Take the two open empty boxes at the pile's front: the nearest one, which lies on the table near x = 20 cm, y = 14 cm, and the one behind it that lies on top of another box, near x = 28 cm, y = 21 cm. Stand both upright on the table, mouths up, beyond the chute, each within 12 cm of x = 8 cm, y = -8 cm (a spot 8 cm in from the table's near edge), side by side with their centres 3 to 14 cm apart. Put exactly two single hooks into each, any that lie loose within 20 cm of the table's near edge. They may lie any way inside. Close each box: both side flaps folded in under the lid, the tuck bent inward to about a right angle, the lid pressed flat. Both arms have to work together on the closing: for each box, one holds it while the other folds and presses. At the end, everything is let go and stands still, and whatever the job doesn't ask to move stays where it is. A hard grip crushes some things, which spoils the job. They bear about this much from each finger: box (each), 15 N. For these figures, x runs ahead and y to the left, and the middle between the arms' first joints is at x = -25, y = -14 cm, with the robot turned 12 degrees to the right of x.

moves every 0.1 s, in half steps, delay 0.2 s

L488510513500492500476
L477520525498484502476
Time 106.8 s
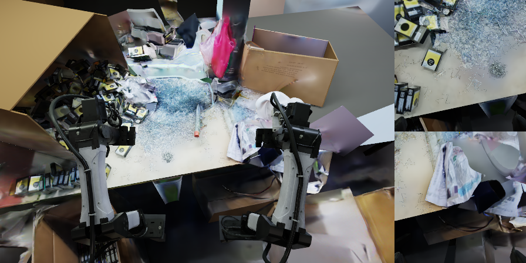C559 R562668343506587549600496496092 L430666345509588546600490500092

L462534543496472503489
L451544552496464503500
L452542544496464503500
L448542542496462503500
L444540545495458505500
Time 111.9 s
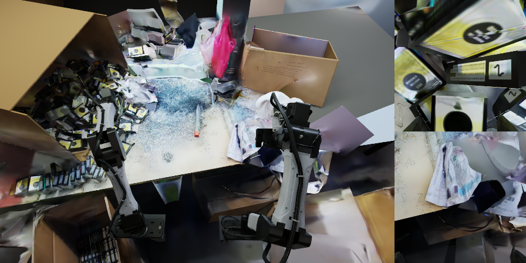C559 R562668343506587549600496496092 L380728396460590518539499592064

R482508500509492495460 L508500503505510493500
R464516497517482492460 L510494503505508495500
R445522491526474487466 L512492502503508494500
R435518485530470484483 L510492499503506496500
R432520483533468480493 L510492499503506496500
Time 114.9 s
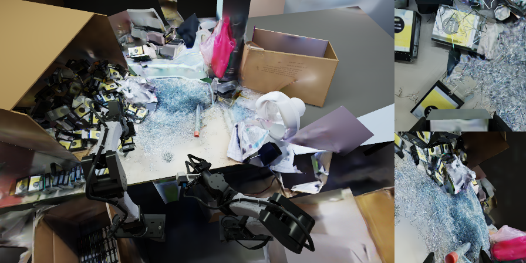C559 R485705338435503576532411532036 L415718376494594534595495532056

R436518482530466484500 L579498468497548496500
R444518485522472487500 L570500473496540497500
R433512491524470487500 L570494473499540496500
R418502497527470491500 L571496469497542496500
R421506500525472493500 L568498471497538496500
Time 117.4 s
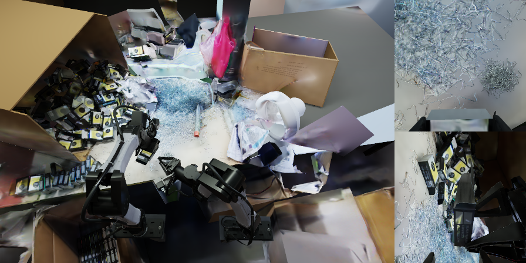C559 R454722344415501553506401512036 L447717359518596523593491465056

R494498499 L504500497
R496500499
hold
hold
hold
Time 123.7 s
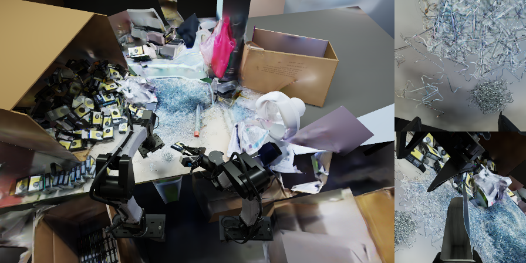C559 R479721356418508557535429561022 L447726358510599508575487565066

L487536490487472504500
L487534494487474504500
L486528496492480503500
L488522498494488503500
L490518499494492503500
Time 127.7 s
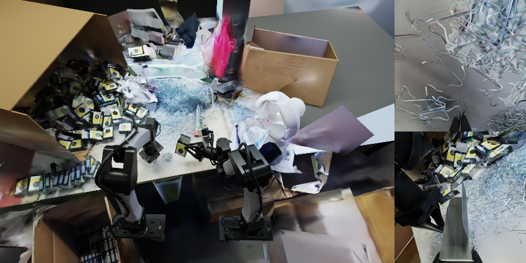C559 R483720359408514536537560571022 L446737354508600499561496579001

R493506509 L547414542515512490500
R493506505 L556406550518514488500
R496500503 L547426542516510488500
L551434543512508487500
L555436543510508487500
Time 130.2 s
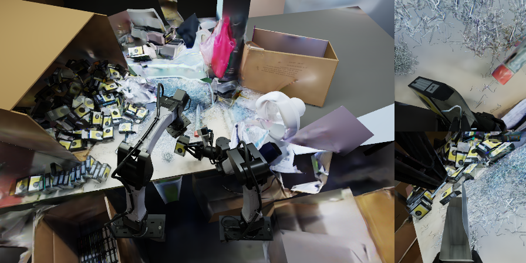C559 R482720360407513535535562570022 L481706373520597515570475567001

L515494494499504496500
L513494494499504496500
L515494494
L513494494
L508494497
L504494499
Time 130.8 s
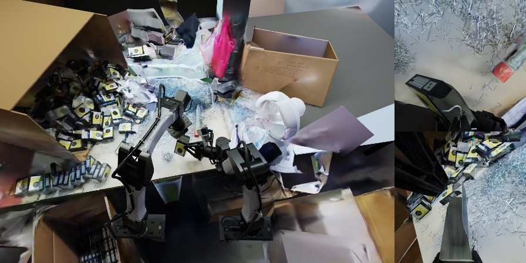C559 R482720360407513535535562570022 L482707372521597514571475566001

L502494502
L501494504
L501494504
L499496504
hold
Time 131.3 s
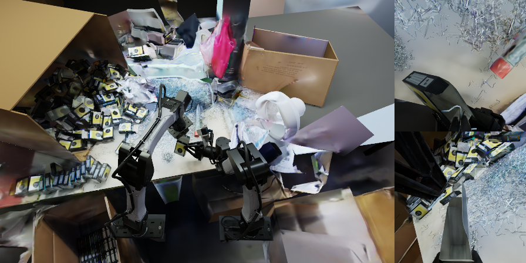C559 R482720360407513535535562570022 L483706372522596514571474566001

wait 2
L501512494
L499522490502502500500
L499534480500504500500
L498534471498506502500
L497514475
L498494484
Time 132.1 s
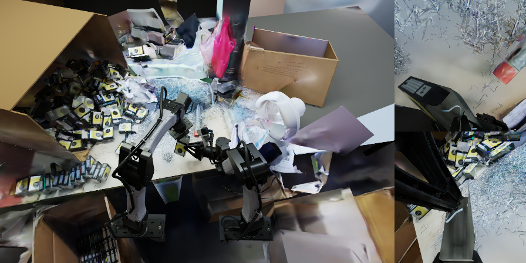C559 R482721360407513535535562570022 L483711372522597513571475566001

L497486490506502499514
L497484490506502497510
L497486490504502499505
L497488490
L499490492
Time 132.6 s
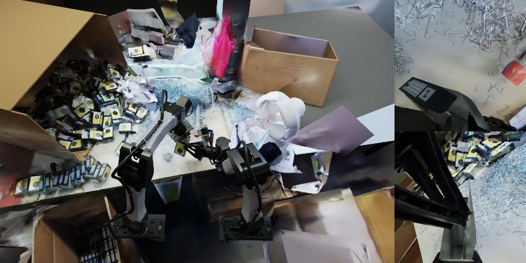C559 R482721360407513535535562570022 L483713370522597512572476565011

L499496494
hold
hold
hold
L496482499
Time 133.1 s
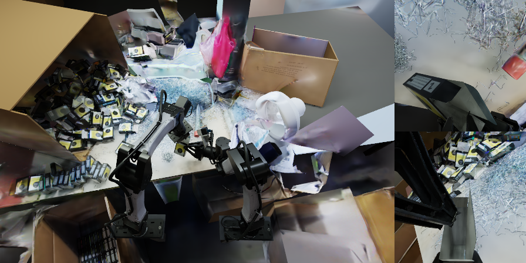C559 R482721360407513535535562570022 L483712369522597513572475564010

L492462497
L473446509
L456432529506500497500
L433444534506492497506
L415462529504482499506
L423486500500470500500
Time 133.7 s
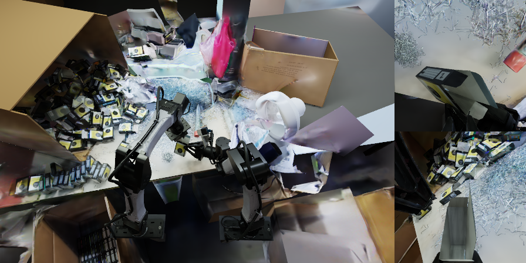C559 R482721360407513535535562570022 L479706368522597511573476564012

L437498476498462502500
L445510455494454503500
L445518455492446503500
L441524454491442505500
L439524454491440507500
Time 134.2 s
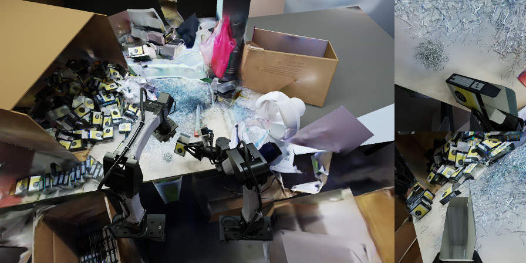C559 R482721360407513535535562570022 L467705364520597513561477576016

L439524454491438507500
L439524456491438507500
L441532458491438509500
L445540460491438509500
L450554465491438509500
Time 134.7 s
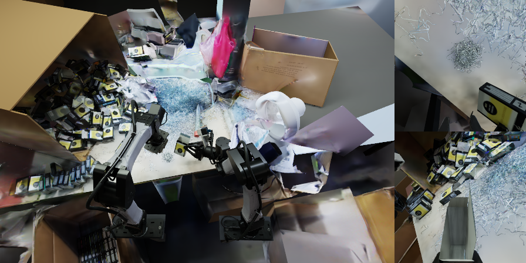C559 R482721360407513535535562570022 L457710353514598512533484593016

L454562470491440509500
L464546479491454509500
L468544484491458507500
L471542492495462507500
L471546488493464507500
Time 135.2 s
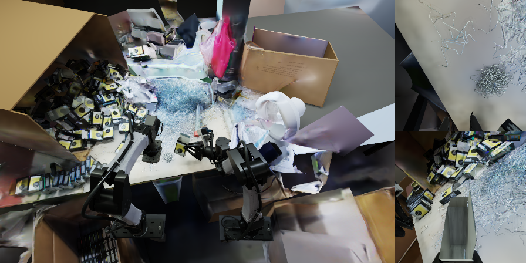C559 R482721360407513535535562570022 L451720346508599510505489599016

L473540488493468507500
L475528491493474507500
L477526493493476507500
L478524495495478507500
L477528493493480507500
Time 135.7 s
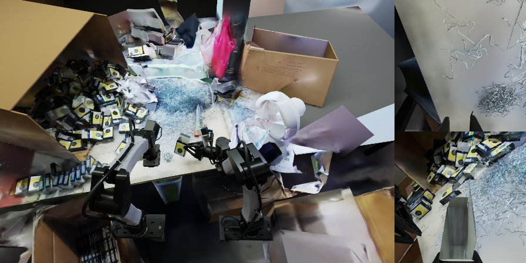C559 R482721360407513535535562570022 L449726344506599510490491599016

L477528493493480507500
L477528493493480507500
L477528493493480507500
L479524493493484507500
L480520495493486505500
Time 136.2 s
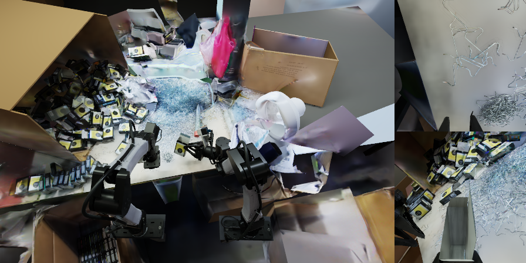C559 R482721360407513535535562570022 L448729343504599510483491598016

L482516498493488505500
L482516498493490505500
L482516498493492505500
L482514498493492505500
L486512498493494505500
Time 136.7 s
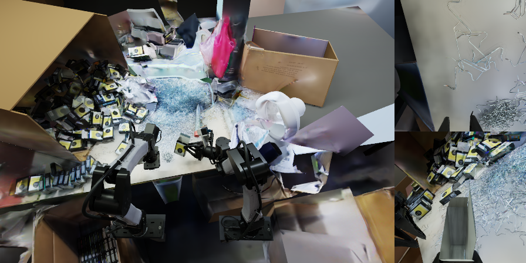C559 R482721360407513535535562570022 L447730343504599509480491598016

L492508499496496503500
L494504499
hold
hold
hold
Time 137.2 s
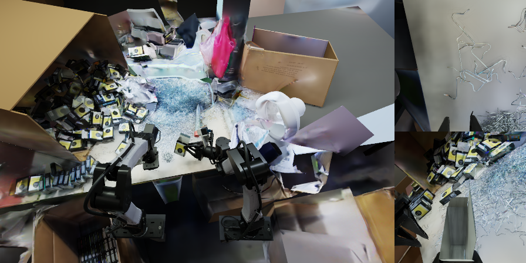C559 R482721360407513535535562570022 L445732343501600507477494597016

hold
R490500497500512500500 L501522496
R481500493500522500500 L499544492
R475508489496534497500 L498560486
R476514487490544497500 L498560484496502501500
R481506493494548499500 L498538488
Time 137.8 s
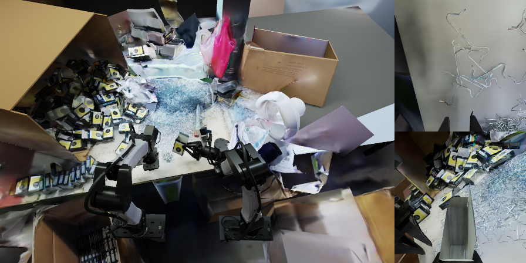C559 R479720360409512539538560571022 L445736343501600508477492597016

R488502502496552499500 L500518488
R503504508494540499500 L501504494
R517506512494530499500 L501502496
R521502511496518499500 L501502496
R518502504496512499500 L501502496
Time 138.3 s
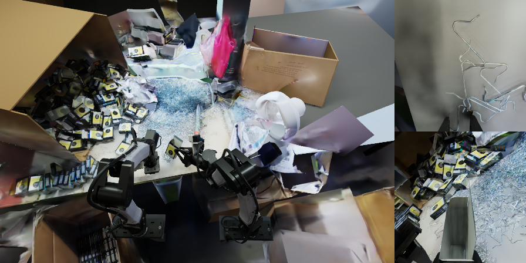C559 R471721357419513557552560561022 L445742342501600507477493597016

R512502498496508499500 L500510498
R511502495496506499500 L502518498
R508502497 L500516498498502500484
R506502497 L501514494496502499484
R503502496 L502514488494502499500
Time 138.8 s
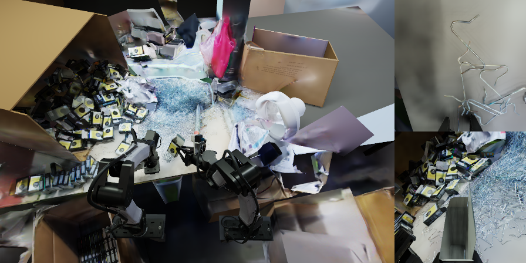C559 R473721359423514562556560557022 L444742342501600509477492597009

R500504498 L502514486494502499500
L502514486494502499500
L502514486494502499500
L502514486494502499500
L502514486494502499500
L501492490494502499500
L501472496494502499500
L505442507497506496500
L514416534507510493500
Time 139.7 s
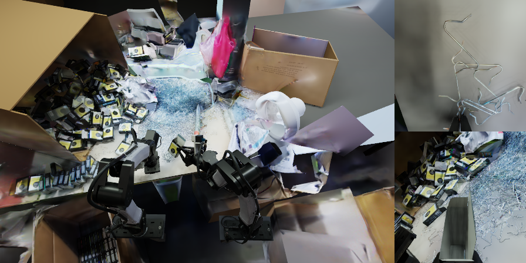C559 R474721358423514562557561556022 L444742342500600507477493597001

L518400547516512488500
L529400556516514486500
L536406563516514484500
L542412568514514484500
L536442547510512487500
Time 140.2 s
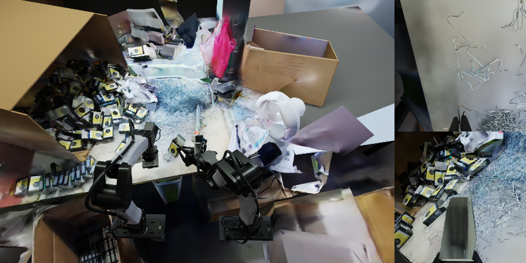C559 R474721358423514562557561556022 L445729345501600506481495598001

L540454550506512487500
L547454555504514488500
L555446572506516487500
L547456555506514487500
L546458552506512487500
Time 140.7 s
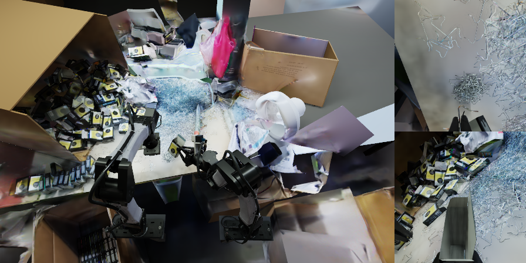C559 R474721358423514562557561556022 L450718356506599510485491599001

L549454555504514486500
L557446570506516487500
L550458553506514489500
L554460549508514487500
L560456548506514487500
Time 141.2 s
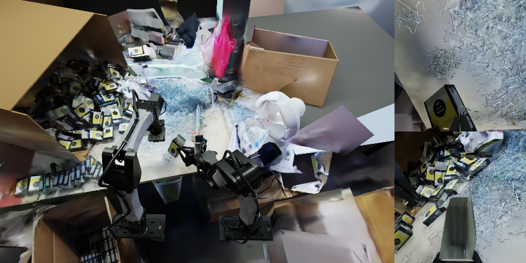C559 R474721358423514562557561556022 L456710368511599511490490599001

L559458544506514487500
L564478517504512488500
L566490492504512488500
L567496483504510488500
L557498477501506490500
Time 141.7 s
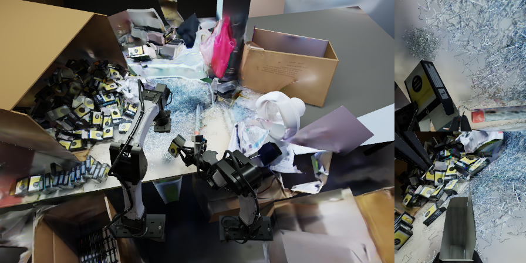C559 R474721358423514562557561556022 L463705375515598513496488599001

L541490479501504490500
L535480482503502490500
L533476482505502491500
L535476480505502491500
L535476480505502491500
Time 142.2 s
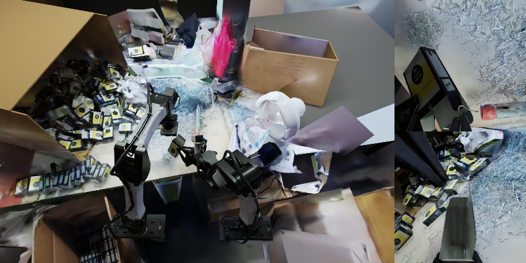C559 R474721358423514562557561556022 L470709373516598510499490599001

L533476480505502491500
L531478480505502491500
L531476482505502491500
L526474485505502491500
L522474489505502491500
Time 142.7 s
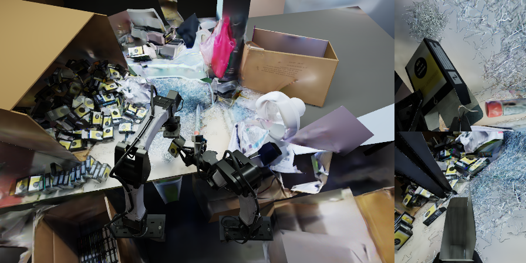C559 R474721358423514562557561556022 L473710371517598511500489599001

L519474490503502490500
L519474490503502492500
L519474490503502492500
L519474492505502493500
L517474494505502493500
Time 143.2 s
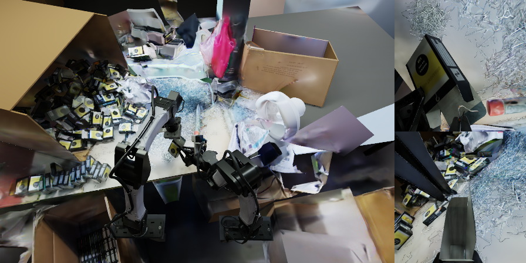C559 R474721358423515562557561556022 L474710370517598511500489599001

L511480495503502494500
L504490499
L504498503
hold
hold
